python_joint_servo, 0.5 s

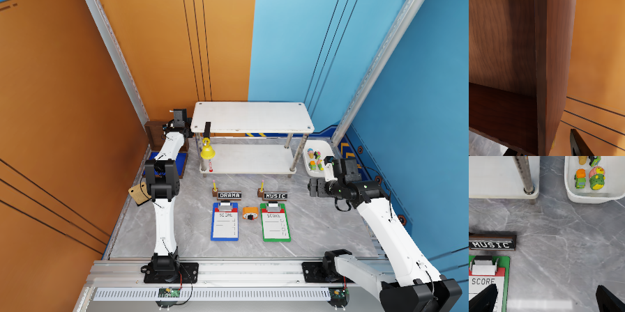R joints 7 58 60 -56 4 6, 264 -283 203, 57 -1 -82, 0 -100 1, 92. L joints 0 135 123 -20 -1 -89, 664 307 178, 85 2 -53, 53 -1 85, 41. Camera -143 75 863, 65 -1 -76, -1 -100 1
right.servo_j([0.122, 1.015, 1.047, -0.984, 0.071, 0.100])
right.gripper.move(0.092)
left.servo_j([0.007, 2.358, 2.148, -0.354, -0.016, -1.562])
left.gripper.move(0.041)

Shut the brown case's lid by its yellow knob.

right.gripper.move(0.093)
left.servo_j([0.004, 2.417, 2.225, -0.375, -0.006, -1.563])
left.gripper.move(0.042)
